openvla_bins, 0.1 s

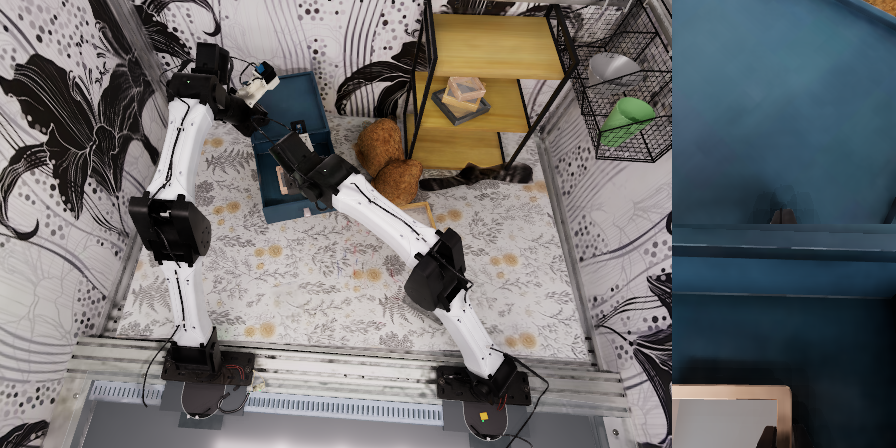R -71 -125 899, -15 -26 95, 97 -21 10, 6. L -169 -241 891, 44 -2 90, 70 63 -33, 0. Camera 922, 0 -46 -89

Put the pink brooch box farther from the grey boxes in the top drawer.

128 128 128 128 128 128 0 128 128 128 128 128 128 0
